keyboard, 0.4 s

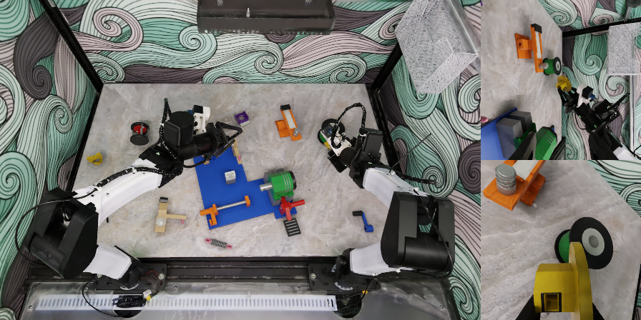R 320 797 482, -12 67 74, 75 -42 51, 34. L -11 669 441, 81 34 48, 38 -93 0, 51. Camera 890, 1 88 48, 100 -1 0

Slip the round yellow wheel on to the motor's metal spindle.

R> a43 r17 w7 i2 q3 j9 x34 L> d29 f2 w5 i1 e3 l7
